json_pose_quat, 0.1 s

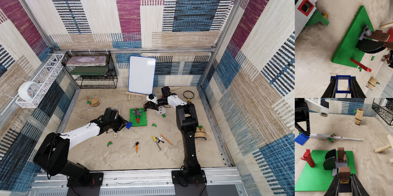R 460 -61 94, -3 94 -34, 100 5 6, 17. L 326 88 78, 42 -49 -76, 49 -58 65, 24. Camera -107 -65 902, 62 -1 -78, -2 -100 -1
{"right": {"position": [0.460, -0.061, 0.094], "rotation": [0.400, -0.551, -0.604, -0.415], "gripper": 0.017}, "left": {"position": [0.326, 0.088, 0.078], "rotation": [0.323, 0.882, 0.323, 0.118], "gripper": 0.024}}

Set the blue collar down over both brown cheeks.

{"right": {"position": [0.453, -0.054, 0.074], "rotation": [0.418, -0.563, -0.591, -0.398], "gripper": 0.000}, "left": {"position": [0.326, 0.088, 0.079], "gripper": 0.000}}
